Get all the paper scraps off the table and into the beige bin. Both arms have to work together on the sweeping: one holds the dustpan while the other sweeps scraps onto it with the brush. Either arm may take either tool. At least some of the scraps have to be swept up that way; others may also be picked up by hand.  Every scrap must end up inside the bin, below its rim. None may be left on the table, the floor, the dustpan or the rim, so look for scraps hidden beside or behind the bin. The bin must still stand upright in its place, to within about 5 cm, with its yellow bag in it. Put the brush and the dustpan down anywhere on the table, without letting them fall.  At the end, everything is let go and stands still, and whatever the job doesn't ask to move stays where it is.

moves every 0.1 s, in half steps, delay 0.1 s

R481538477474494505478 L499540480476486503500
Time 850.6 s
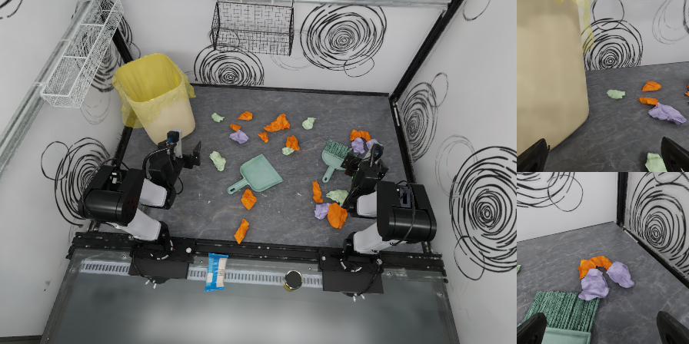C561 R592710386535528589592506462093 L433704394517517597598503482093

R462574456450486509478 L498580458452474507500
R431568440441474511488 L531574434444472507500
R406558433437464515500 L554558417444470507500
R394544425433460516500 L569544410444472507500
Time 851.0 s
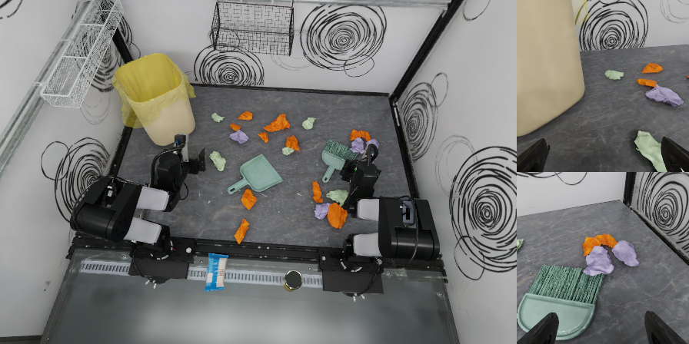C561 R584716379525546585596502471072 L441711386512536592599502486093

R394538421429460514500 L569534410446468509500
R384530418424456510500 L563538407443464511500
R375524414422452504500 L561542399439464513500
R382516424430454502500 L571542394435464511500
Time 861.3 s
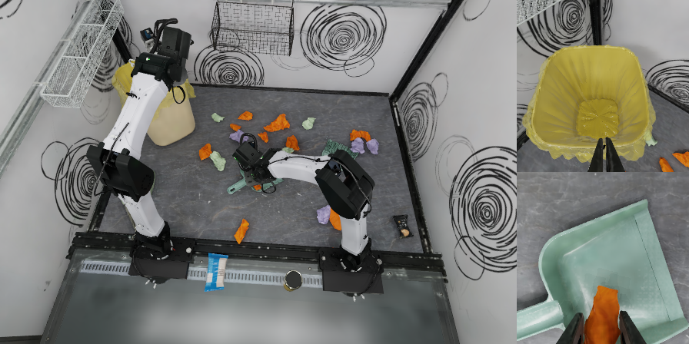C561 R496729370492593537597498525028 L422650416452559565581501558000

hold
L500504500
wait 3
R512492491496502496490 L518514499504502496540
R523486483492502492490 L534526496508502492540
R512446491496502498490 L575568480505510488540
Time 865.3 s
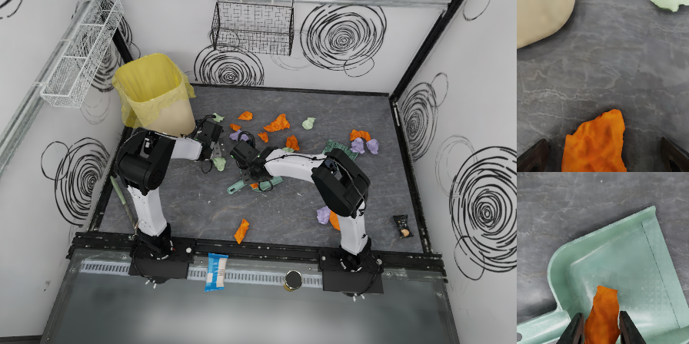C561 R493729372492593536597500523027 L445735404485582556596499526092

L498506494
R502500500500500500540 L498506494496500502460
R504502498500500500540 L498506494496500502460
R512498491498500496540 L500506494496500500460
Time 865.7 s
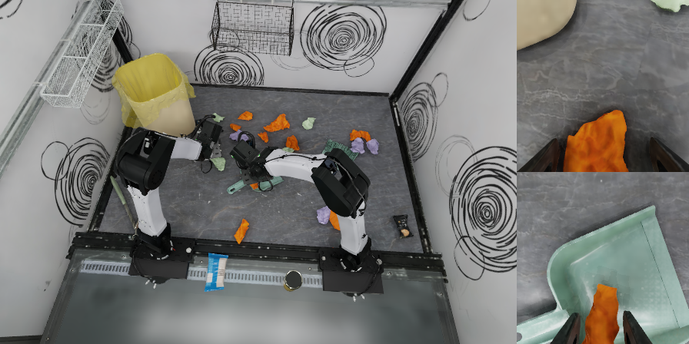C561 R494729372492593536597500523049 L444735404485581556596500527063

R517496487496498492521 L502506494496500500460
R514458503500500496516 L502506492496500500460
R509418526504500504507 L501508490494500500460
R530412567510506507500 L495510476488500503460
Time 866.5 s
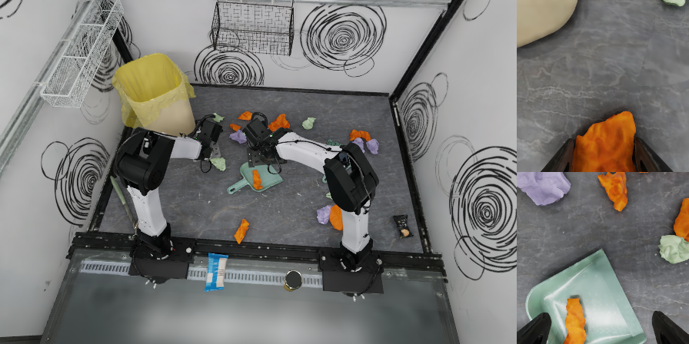C561 R506719388496592539599499513085 L444735401484584552596502526049

R607494637508516504500 L498300500515506509490
R601504637506516502500 L500270508528508509490
R601510635506514502500 L496268498531508512490
R602504641508516502500 L491278488529510517490
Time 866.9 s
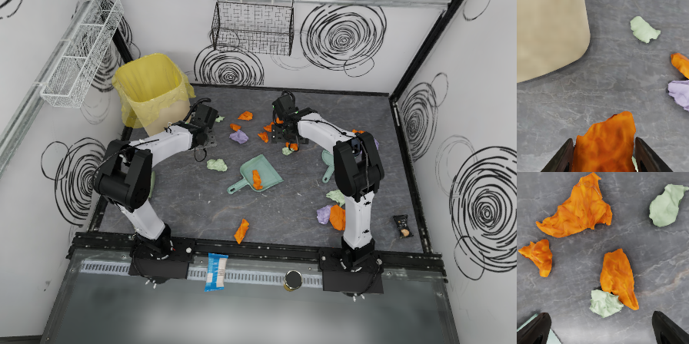C561 R527718411503590543600498497085 L444710401486582555597501524049

R604500643510516503500 L491280486529510519490
R591504639514516503500 L474278497533506516490
R579510632516512505500 L458272508537500514490
R548552582508506504500 L426284534539490512490
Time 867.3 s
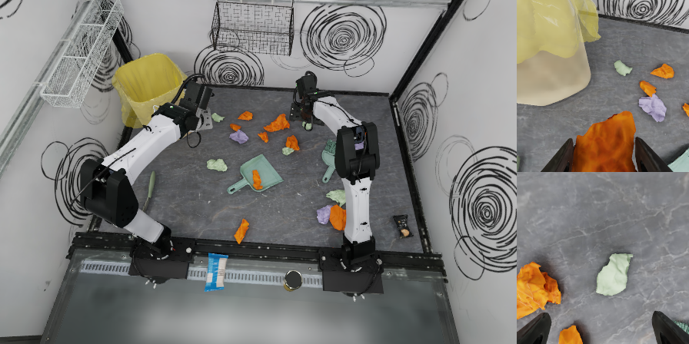C561 R545718435509587549599499483085 L445680401487573567598501518049

R522588541502500502500 L401296555539482512490
R500592508 L376338579533472510490
R486582499498494502500 L373382595525470511490
R484556501500494502500 L379442602513472509490
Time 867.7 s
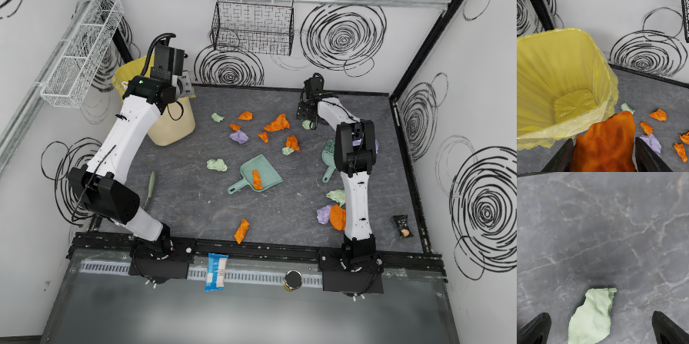C561 R552729442512587548598498478085 L430652412480560577596497527049

R480536505502494504500 L387474602508476506490
R480524503502494504500 L412518579500484500490
R480524499502494504500 L431548558494490494490
R480524497500494504500 L460542534496496496490
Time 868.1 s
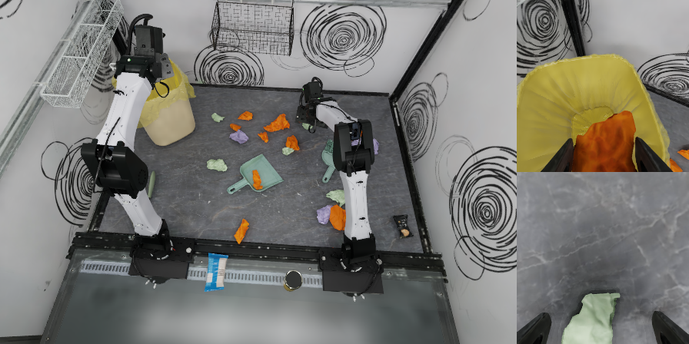C561 R552733442512587549598498479085 L411657428468563570591500541049

R480524495500494502500 L479526525500498498490
R482520497500494502500 L497498516506500500490
R482520497500494502500 L503476514512502501490
R484520495500494502500 L501466512514500503490
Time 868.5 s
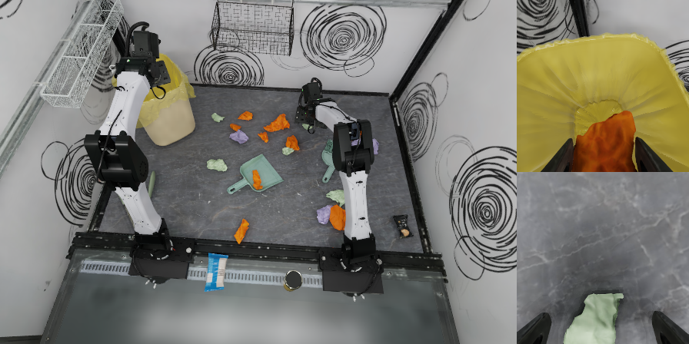C561 R551734442512586549598499479085 L407667430469570565590501543049

R486520495498494502500 L499464510514500503490
R488516495 L499462510514500503490
R490508501 L499462510514500503490
R494502500 L498464508512500503490
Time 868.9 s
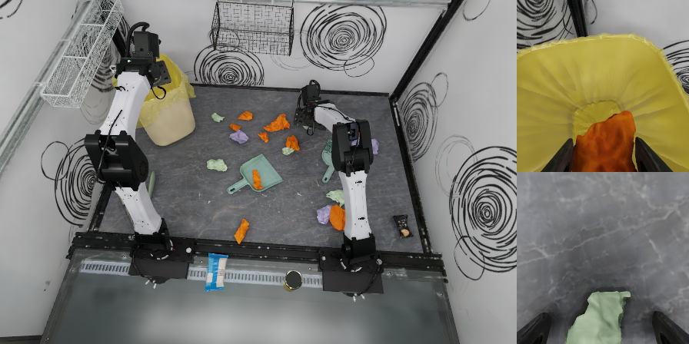C561 R550736442511587549598499481085 L407667431469569566591500542049

R496502500 L498468504510498503490
L498472500508498504490
L498474498506498504490
L498476498506498502490
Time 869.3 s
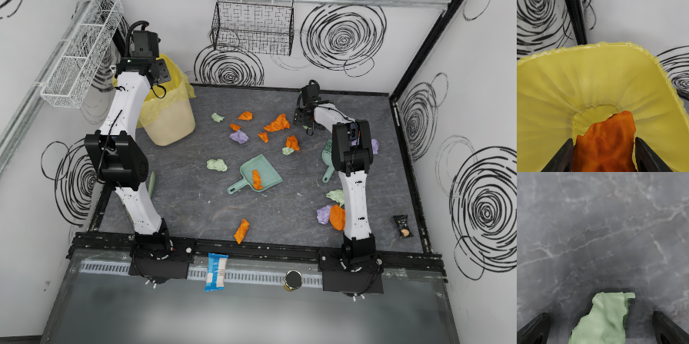C561 R549736442510587549598500481085 L407666432469567567591500542049

L500478496
L502480496
L502484496
L502488498
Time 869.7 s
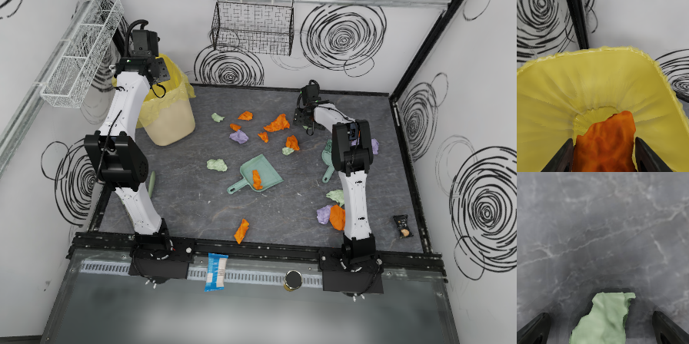C561 R549736442510587549598500481085 L407664432468566568590500543049

L502494500
hold
L500506500
L500506500
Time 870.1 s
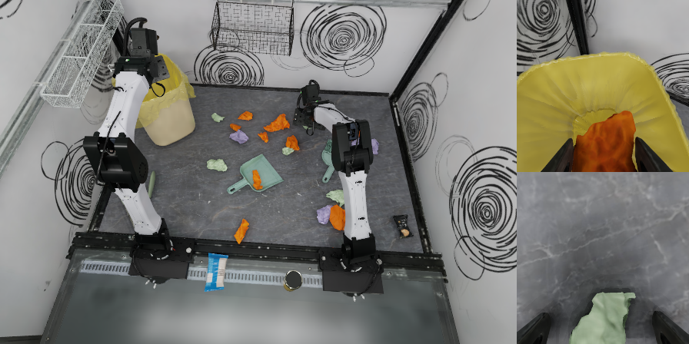C561 R549736442510587549598500481085 L407662432468565569590499543049

L500508500
L500508500
L500506500
L500506500
L500506500
L500506500
R502502498500500500460 L498506498498500502540
R502504498500500500460 L498508498496498502540
R502504498500502500460 L508484498502500506538
R504504498500502500460 L518460497507500510507
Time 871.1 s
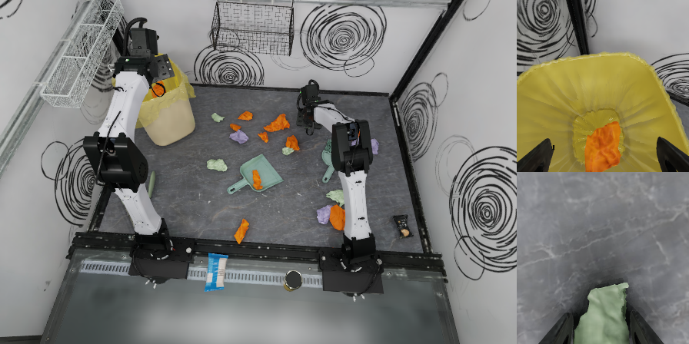C561 R549736442509587549598500482045 L407662432467565569590499543088

R504504496498502500460 L556436497513512509500
R504506494498502500460 L584416498517522509500
R507504484492502498460 L634434493512538505500
R509504474488502497490 L668454487506552502500
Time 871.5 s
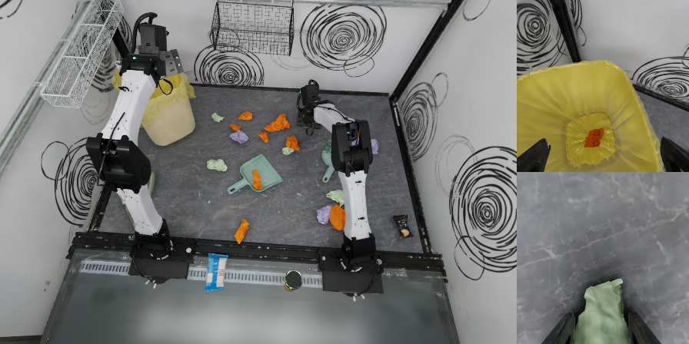C561 R549736442509587549598500482043 L417656433471560575593500536092

R505454484494502498490 L690478486502562500500
R502406496500502500490 L700494487498568498500
R479382479508502502490 L694520486494574498500
R452364468518502505490 L690542488492578498500
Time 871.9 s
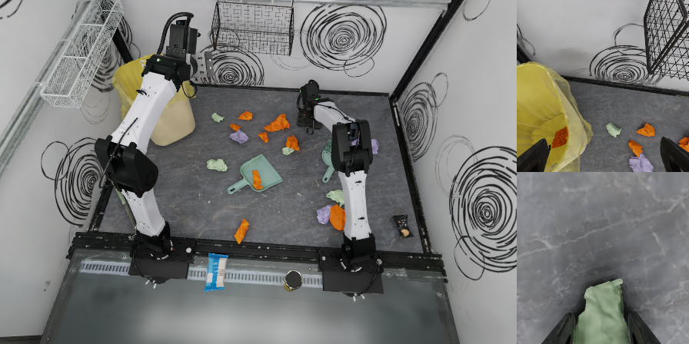C561 R549734440510589545598498482043 L447652430495558581600500506092

R427386414518500503490 L672592489484582505500
R415410374514500501490 L660634490478586509500
R412438352512500501490 L639680487471586516500
R414448358514502503490 L627696483469586518500
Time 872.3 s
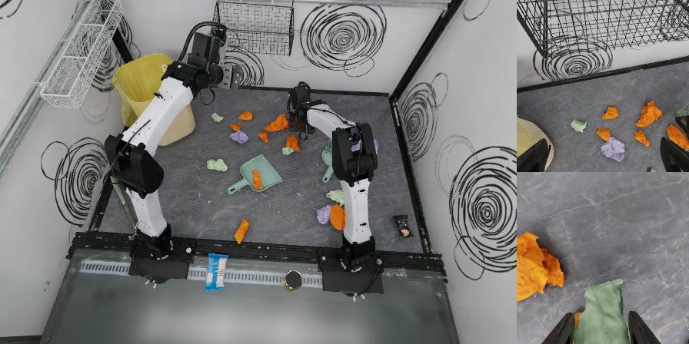C561 R536725422508589544599497487043 L471661426523563574595501469092

R419454366516504505490 L619696478469586520500
R421452368518506505490 L615690472471588520500
R415450372520504509490 L615682472477588519500
R409452375521504511490 L615676474481586519500
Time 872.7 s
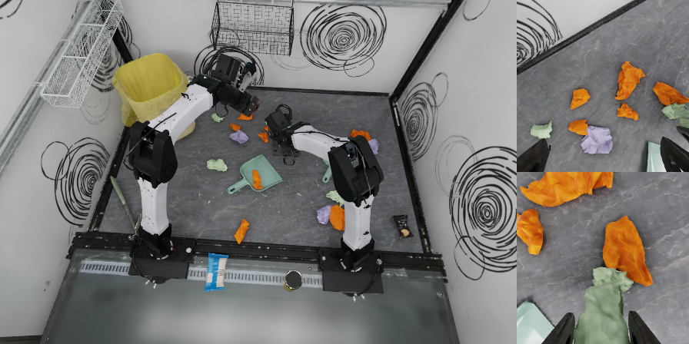C561 R520724395507590543600495494043 L487690424539578549576502435092

R420466396521502511490 L609658486489576515500
R433480415519504511490 L604646495495566510500
R470500454515508509490 L565642489494548506500
R493510484514512507490 L531640484490530505500
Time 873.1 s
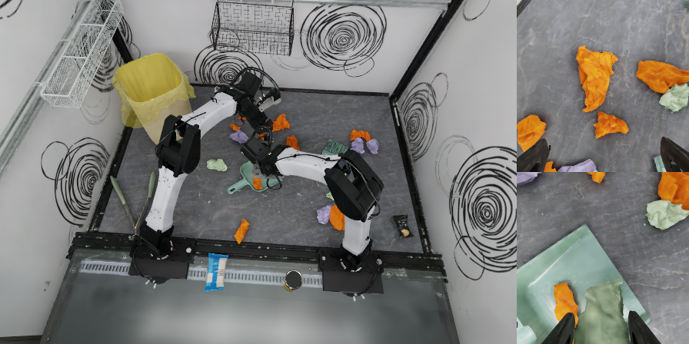C561 R505725375502589545600497502043 L503715423545584530550504413092

R508510508512512507490 L505616486490516503500
R515514515512512505490 L497600488490508501500
R515508517510510503490 L495580490492506500500
R515506515508508502490 L493568490490504501500
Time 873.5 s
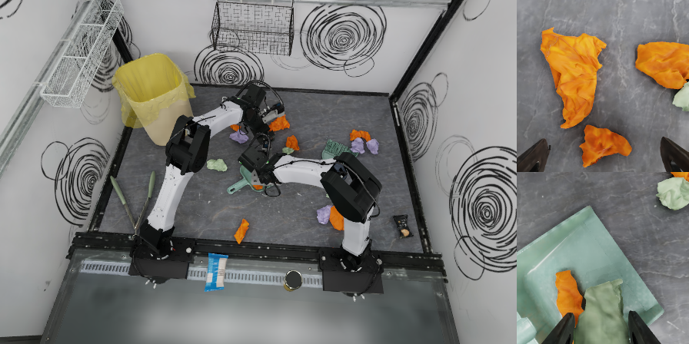C561 R504728372501589546600499500043 L505728422544586525543504410092

R515498517508508502490 L493558490490504501500
R515496517508508502490 L491554490490502501500
R517494515508508500490 L491552486490502501500
R517494515506508500490 L491552486488502501500
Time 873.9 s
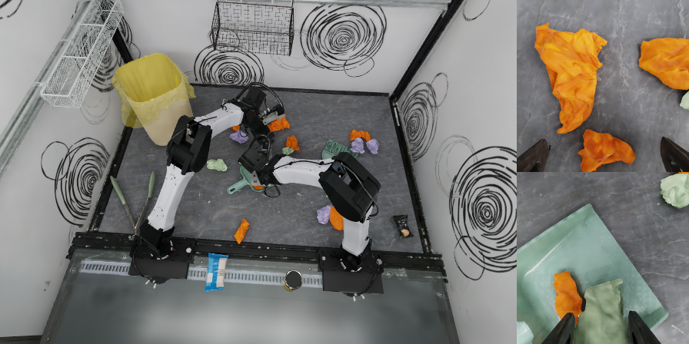C561 R504729372500588547600500500043 L505730423544586526543505410092

R517494515506508500490 L491550484488502501500
R517494515506508500490 L491546486488502501500
R515494513506506500490 L493546486488502501500
R511494509506504500490 L491546486488502501500
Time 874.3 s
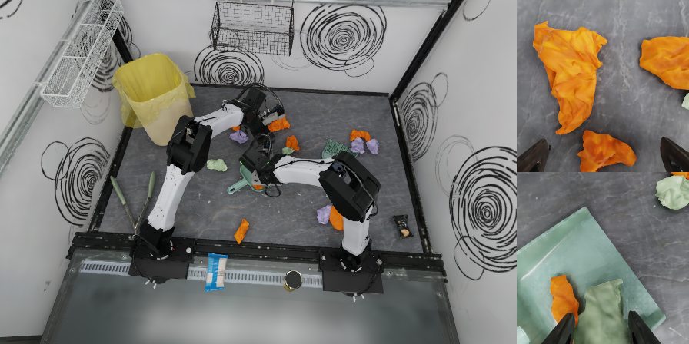C561 R505730374502588548600499498043 L505731423544586526543505410092

R504492506 L493542484488504501500
R500492504 L493530488492502500500
R498490502 L498510492
R498492500 L500506494
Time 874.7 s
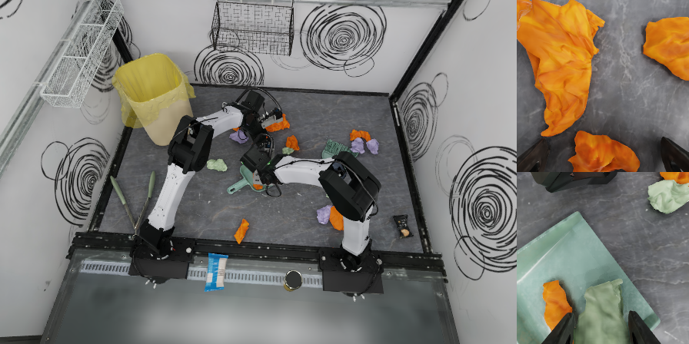C561 R506730374503587549600498497043 L504736422545587522543501410092

R498492500 L500504494
R498492500 L498504494
R498492500 L496504496
R498494500 L494506496
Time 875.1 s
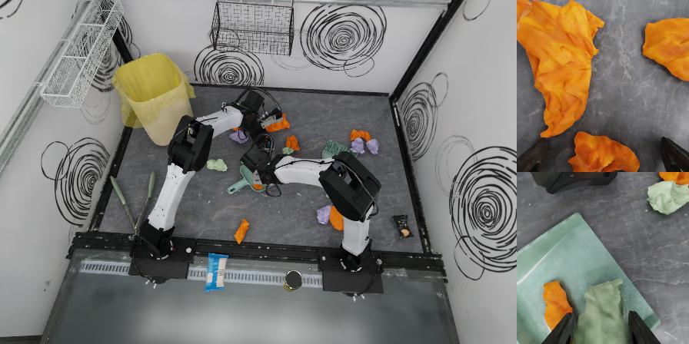C561 R506730374503587549600499497043 L504736422546586522543500410092

L494504496
L496504496
L496504496
L494504496
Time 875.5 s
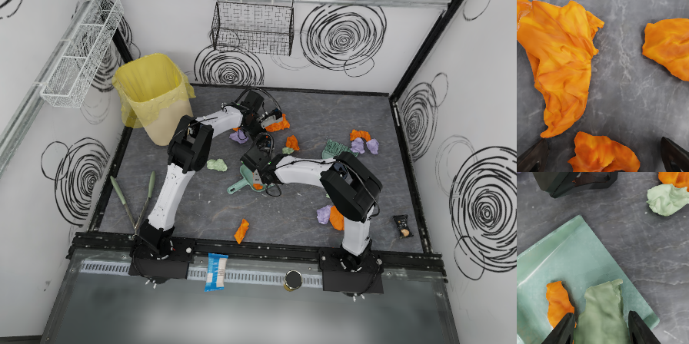C561 R506729374502587550600499497043 L504736422546586522543500410092

R502502498498500500540 L494506496498500504460
R502502496498500500540 L494508496498500504460
R510500491496500496540 L494508498498500504460
R515500487494500492513 L494508498498498504460
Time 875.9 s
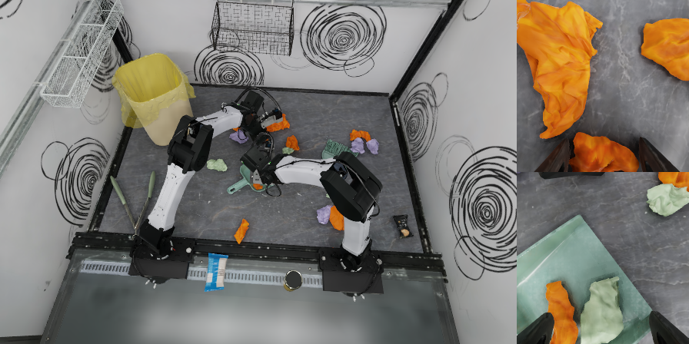C561 R506729374502587550600499497082 L504736422546586521542500409056

R515470489496504496508 L494508496498498504460
R514442495498510498500 L492510494496498506460
R542428498502526502500 L485508483490498509490
R570426502506540504500 L479504473485498511490
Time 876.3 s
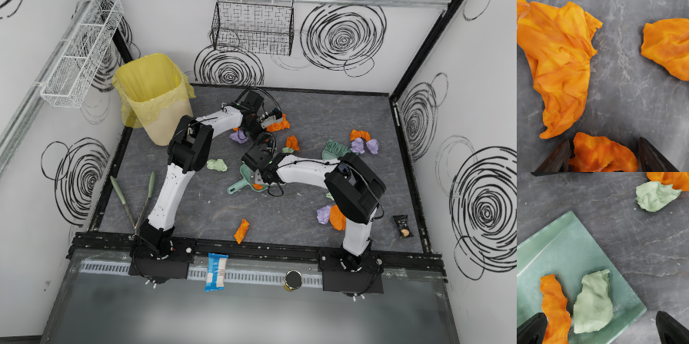C561 R508725373504588548600498495092 L504736422546586521542500409055

R627456483504560500500 L483448483490496507490
R670486465500572496500 L488390495494494502490
R696510448494578492500 L466332510501486490490
R699514443494580492500 L452276533513476475490
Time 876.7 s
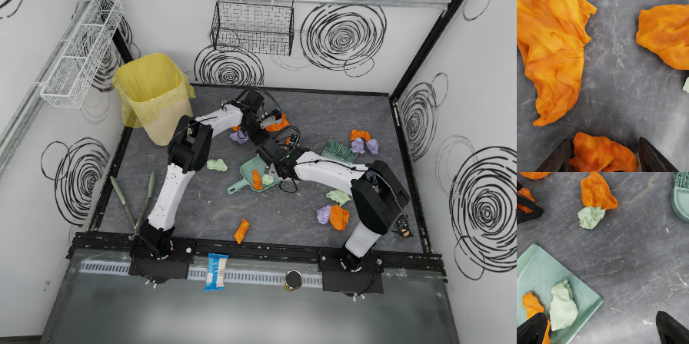C561 R526717371515586548594502467092 L502734419542589517542497409055

R692510450498580496500 L430244540522468465490
R688508450498580496500 L412232543528462458490
R668510465502574500500 L409248531526464459490
R651510478508568504500 L415272520524466459490
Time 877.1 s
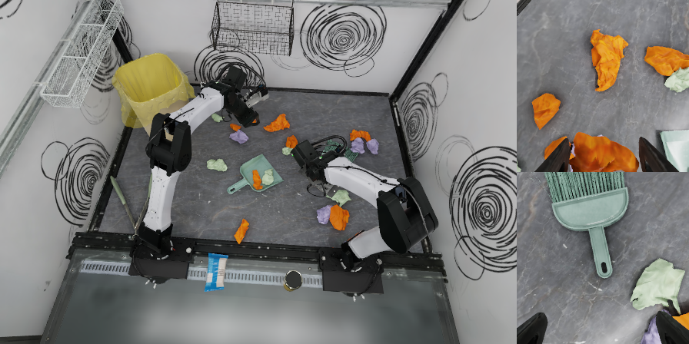C561 R557717365533587538571503430092 L489705425546583531556499417055

R607544480504548500500 L419286518524466461490
R571576480498532498500 L417288516526468463490
R531590482492512496500 L405286515530466464490
R511588487490504497500 L391278518536462468490
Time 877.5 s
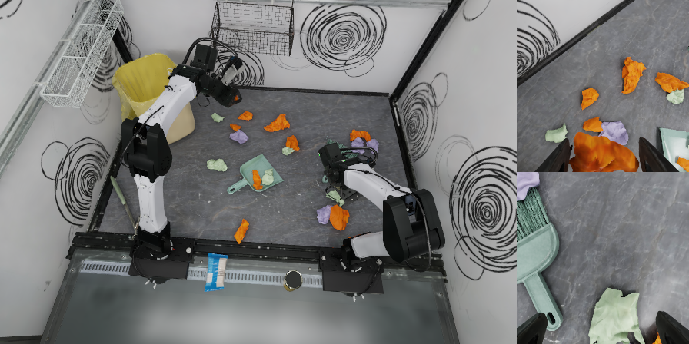C561 R576724360542586528550505413092 L473682429548574547571498430055

R502564496494500498500 L369284515539458472490
R500546500 L352294512539456476490
R498530500496498498500 L334328505535454484490
R500524498494498498500 L326356499531452488490
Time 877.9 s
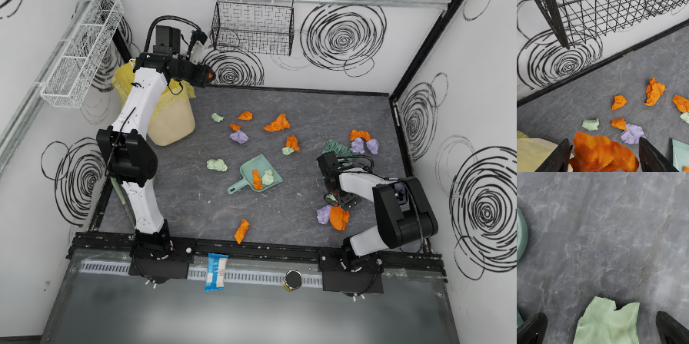C561 R576733359542587526549503413092 L450662433541565564585498448055

R500522494492498498500 L329398495524456495490
R499518490492498498500 L337426493520462501490
R501518488490498497500 L371482491510476503490
R501516488490498497500 L401526491500486506490
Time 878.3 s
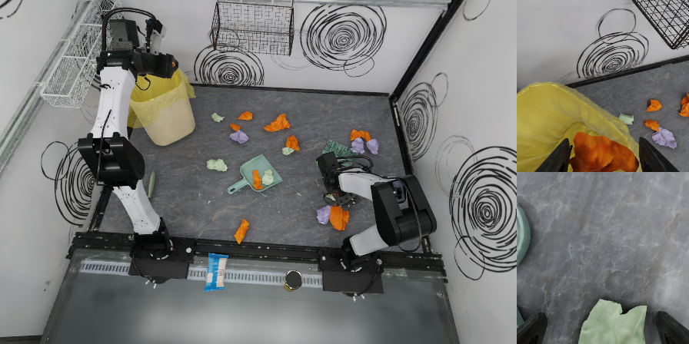C561 R576734360542586528549504413092 L420656434524562574595499470055

R501516488490498497500 L452532495498498504490
R501514488490498497500 L484510505504504504490
R501514488490498497500 L503482512512506501490
R501512490492498498500 L505476512512504501490
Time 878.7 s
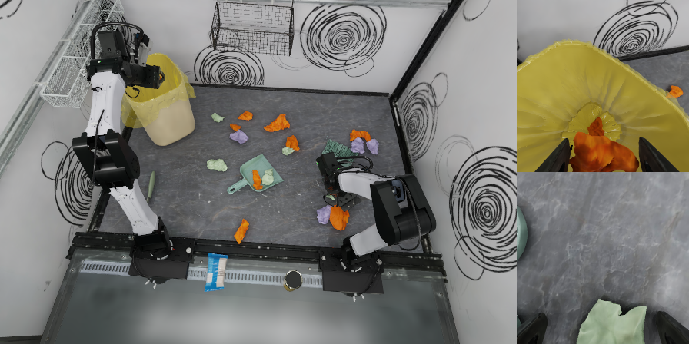C561 R576735360542587527549503413092 L410667431519569569597498475055

R502506492494498498500 L505468514514502499490
R502504494 L505462516516502499490
R500504494 L503462516516502499490
R500502494 L505462516516502499490
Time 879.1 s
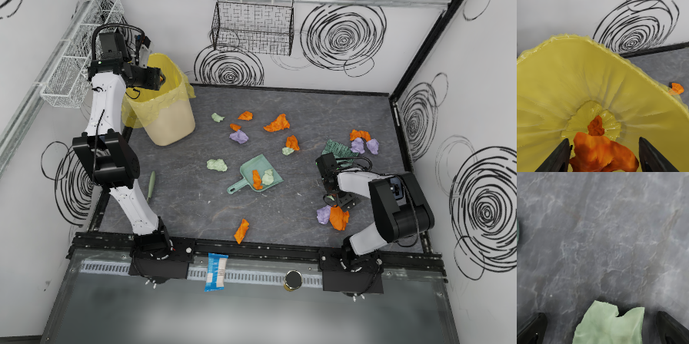C561 R577736359543587525549501413092 L410668431519570569597498475055

R500502496 L505464514516502499490
R500502496 L505468512512502499490
L504472508510502497490
L506478502506502498490
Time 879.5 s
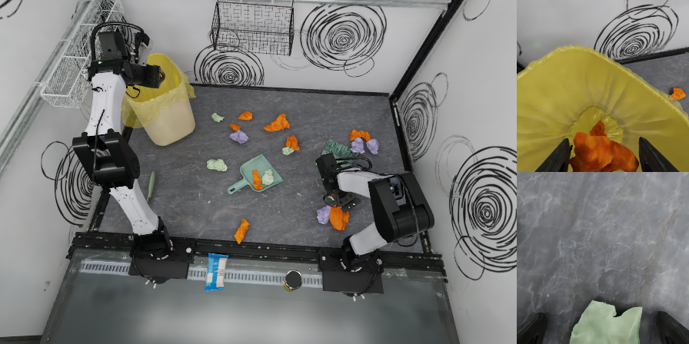C561 R577736358543587524549500413092 L410666433519567572597500474055

L504480502
L502482500
L502484500
L502494498
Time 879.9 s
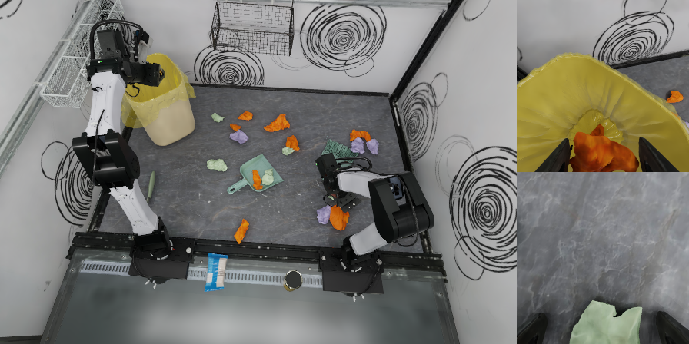C561 R577736358543587524549500413092 L410664434520565573596500474055

L502498496
L502502496
L500500496
L500502496
L500502496
L500502496
L500502496
L500502496
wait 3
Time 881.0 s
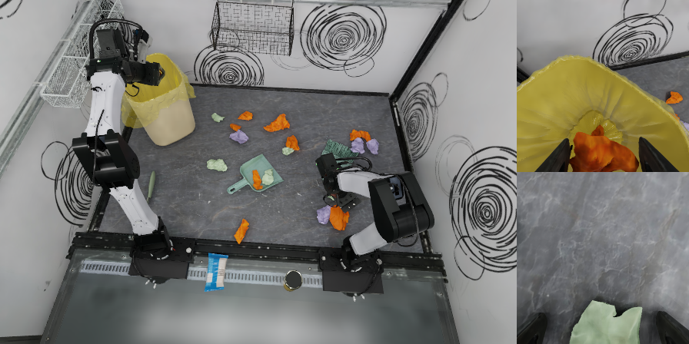C561 R577736358543587524549500413092 L410664434520565573596500474055

R500502500500500500460 L502500498500500500538
R500504500500500500460 L502500498500500498538
R500504498500500500460 L510476497506500496531
R500504498498500502460 L520452499510500493500
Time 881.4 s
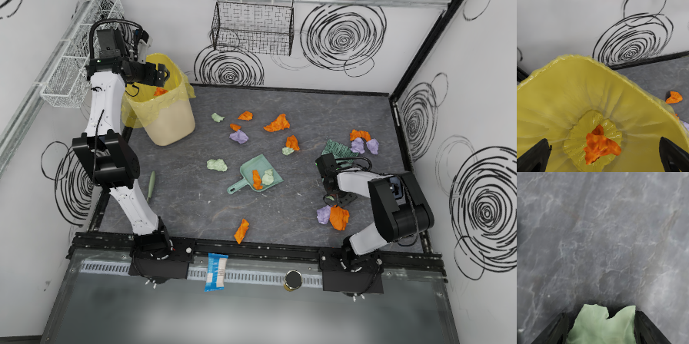C561 R577736359543587525550500413054 L410664433520565573597499474091

R502504494496500500460 L551432485512504495500
R501504490494500500460 L577418472514510497500
R507498474488502499460 L611440442506516502500
R512492459480502495490 L628470419498518506500
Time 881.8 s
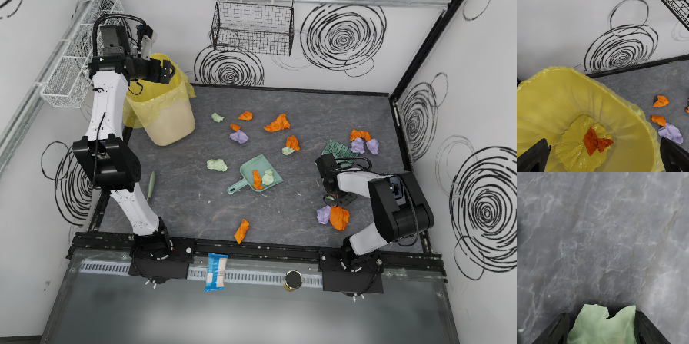C561 R577736359543587525550500413054 L419656431525562574595498470092

R505444472488504499490 L629504409490518509500
R495400488496506502490 L624534411482516509500
R453386524508504504490 L624540425484516509500
R415394555516500505490 L631540431489516511500
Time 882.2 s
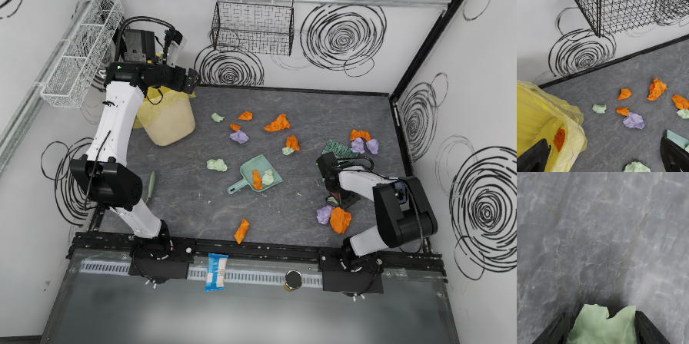C561 R577729355545587519549493413054 L444652416535563569589499455092

R375438557508494502490 L642552452492518508500
R357470556502494500490 L645564474498518508500
R345482560502494498490 L618600530500510506500
R339480567504496500490 L594628575500504506500
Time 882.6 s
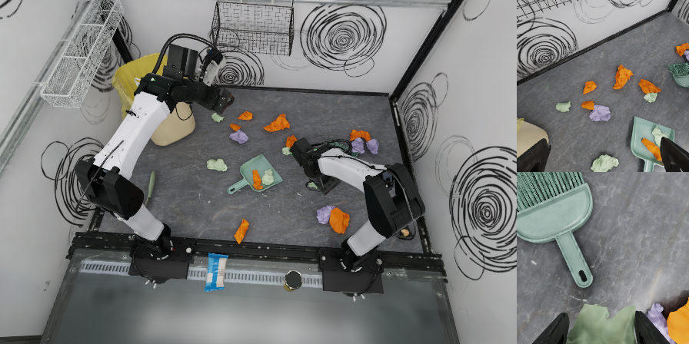C561 R555721365542588525558496419054 L470658404544567559580499441092

R339476567506496500490 L557656627500494506500
R341474564504496500490 L528672651500488506500
R337476567506494502490 L512668656502486504500
R334478573506494506490 L504656654506486502500
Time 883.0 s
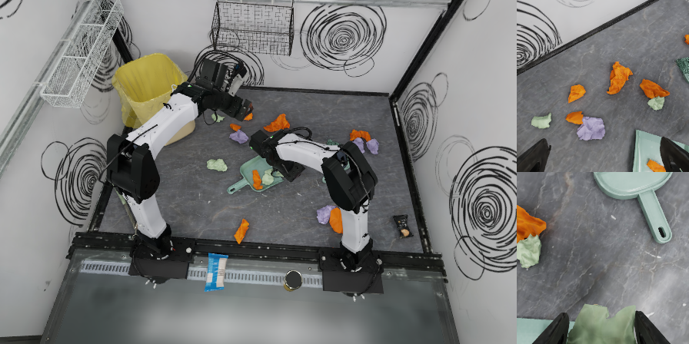C561 R526721377539587529565496424054 L481682417544571555579498439092

R357494566508496508490 L502644644506488502500
R385510554508496508490 L507632636506490502500
R445522527 L508632618500492506500
R481524515 L505642602493492512500
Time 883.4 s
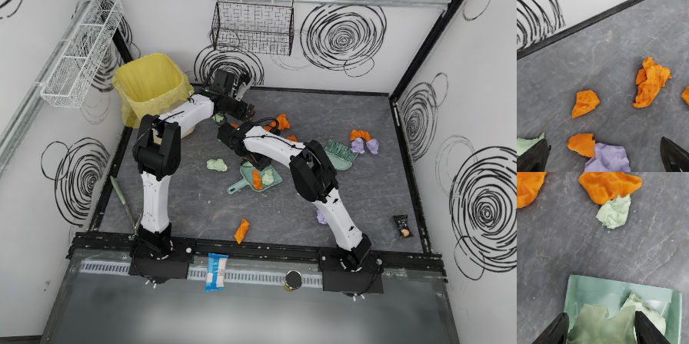C561 R501724388534587534569501428054 L482708435540575553582497443092

R502518508502504500490 L506632582489494517500
R505516510502506502490 L505622564487496521500
R505514510502506500490 L498604532487498519500
R505510510502506502490 L489592513489498515500
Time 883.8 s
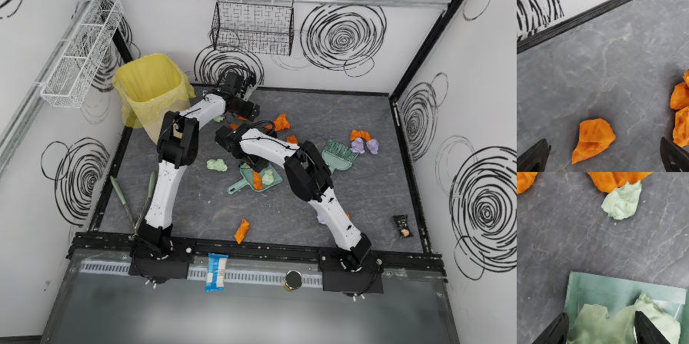C561 R500728388535587533570499428054 L486724448536578552583498444092

R505502510504506502490 L484580497491498513500
R503496512504506504490 L486570497493498510500
R503494512504506504490 L488566497493498510500
R503492512504504504490 L490566497492498508500
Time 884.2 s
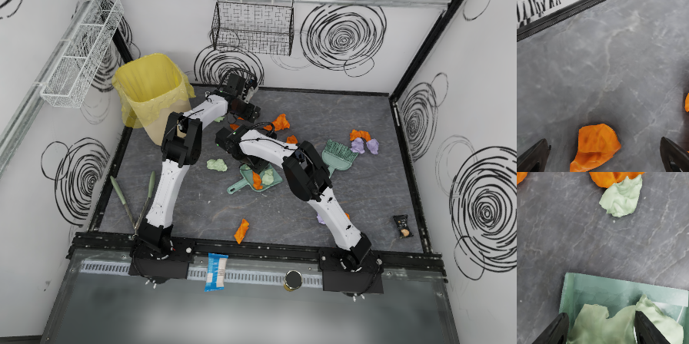C561 R501730387536587533570498428054 L486728449535579550583498444092

R501492510504504504490 L488566497492498508500
R501494510504504504490 L490562497494498508500
R503492510504504502490 L490556497494498508500
R502492508 L490556499494498508500
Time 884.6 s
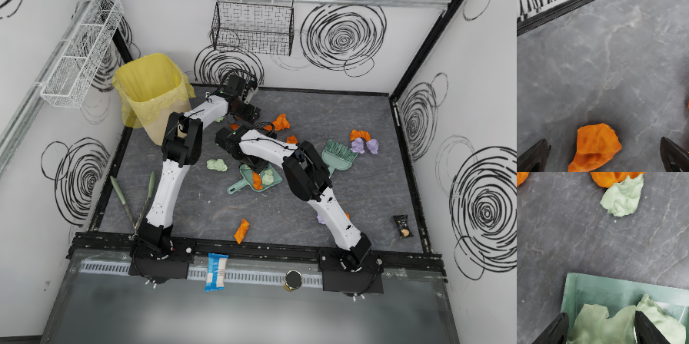C561 R500730388536587533569499428054 L486729449535580549583498444092

R502494506 L490556497494498508500
R500494504 L490556499494498508500
R498494504 L490550499494500508500
R498494504 L492534498498500506500
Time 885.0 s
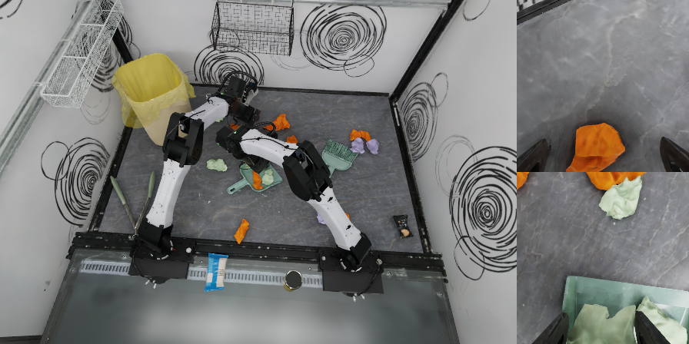C561 R501730388536587533568500427054 L485733448533582548583499445092

R498494504 L496510502
R498494504 L496504500
R500494502 L498504498
R500496502 L498504498
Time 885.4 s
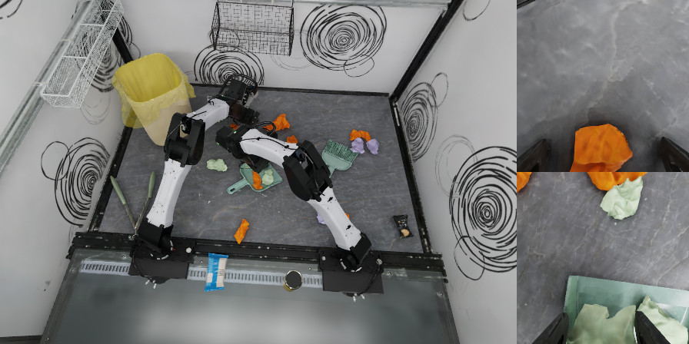C561 R500729388535587533568500427054 L485735448531582548583500445092

L498504498
L498504496
L498504496
L498504496
